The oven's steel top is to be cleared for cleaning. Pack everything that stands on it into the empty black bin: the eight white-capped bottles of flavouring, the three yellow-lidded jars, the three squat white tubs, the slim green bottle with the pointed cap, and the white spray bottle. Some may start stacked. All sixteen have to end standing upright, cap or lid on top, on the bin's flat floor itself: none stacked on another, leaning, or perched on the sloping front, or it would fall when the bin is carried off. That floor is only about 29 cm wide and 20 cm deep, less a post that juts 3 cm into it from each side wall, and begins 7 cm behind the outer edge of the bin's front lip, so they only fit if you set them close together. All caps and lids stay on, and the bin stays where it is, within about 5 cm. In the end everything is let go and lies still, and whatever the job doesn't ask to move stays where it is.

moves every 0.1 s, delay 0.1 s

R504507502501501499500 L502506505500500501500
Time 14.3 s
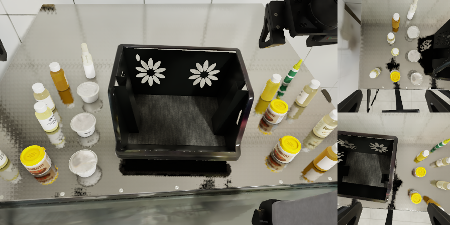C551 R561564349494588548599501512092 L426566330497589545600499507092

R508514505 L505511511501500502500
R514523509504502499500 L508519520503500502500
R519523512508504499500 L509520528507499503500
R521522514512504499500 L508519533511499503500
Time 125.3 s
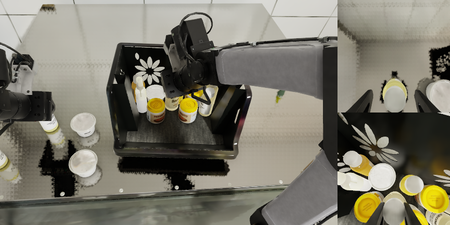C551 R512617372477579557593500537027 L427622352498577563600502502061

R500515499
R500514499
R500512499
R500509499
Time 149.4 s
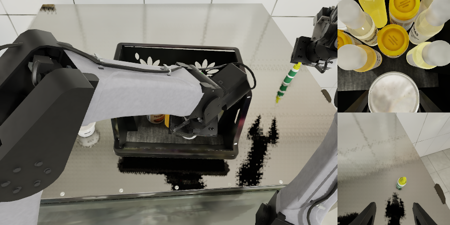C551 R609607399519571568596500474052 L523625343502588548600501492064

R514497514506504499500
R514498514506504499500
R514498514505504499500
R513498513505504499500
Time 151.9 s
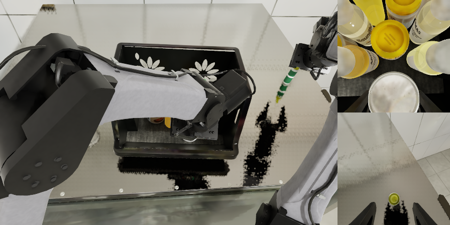C551 R616617406522567571595501469052 L524630345501588548600503492064

R499509506 L502507506
R499508506 L501507505
R498510505 L500508505
R498511504 L499507505
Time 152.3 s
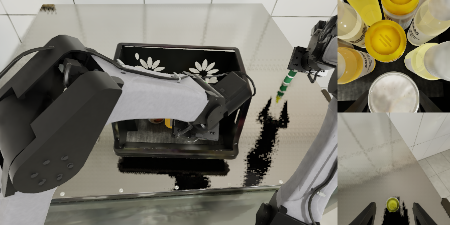C551 R617620408523566571595501469052 L525631345502587548600502492064

R497510504 L499505505
R497509505 L498504504
R497510505 L498503503
R497507504 L498503502
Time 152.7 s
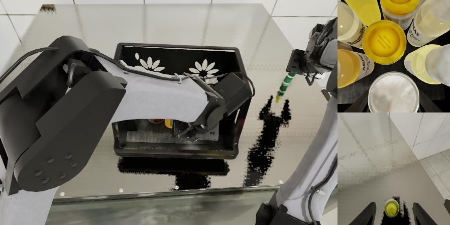C551 R618623409523566571595501469052 L525632346502587549600502492064

R497504503 L498503502
R496500503 L498503501
R496499503 L498503500
R496500503 L499503498
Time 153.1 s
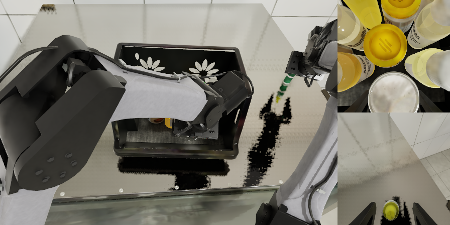C551 R618624409523567571595501468052 L525632347503587549600501492064

R496500502 L499503498
R497500502 L499504498
R498501501 L499504498
R498501501 L499503498
R498501500 L499502498
L499502498
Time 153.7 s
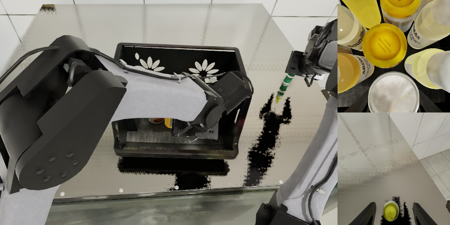C551 R618624409523566571595501468052 L525633347503587549600501492064

L499502498
L499501499
L499500499
hold
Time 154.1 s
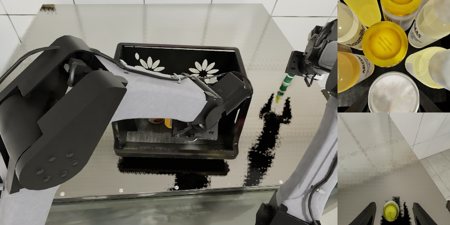C551 R618624409523566571595501469052 L525633347502587548600502492064

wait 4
R500501500499500500460 L500500500500500499514
R500501500499500500460 L500500500500500499509
R500500500499500500466 L500499500500500499508
R500501500499500500480
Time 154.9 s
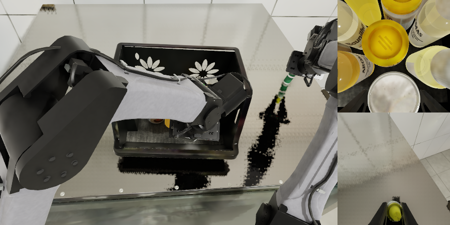C551 R618624410523566571595501469020 L525633347502588548600502492074

R500501500499500500481 L500498501
R500500500499500500481 L500498501
L500498500
R499492499 L500489498
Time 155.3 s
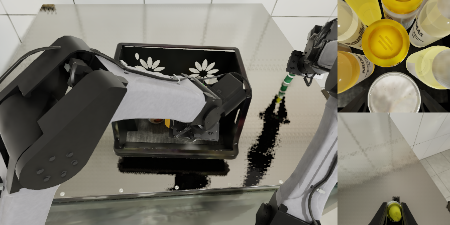C551 R618624410523566571595501468020 L525634347503588548600501492073

R499485498 L500481496
R493478490 L493471491
R487471482498500501490 L486461486
R480466472 L477457481
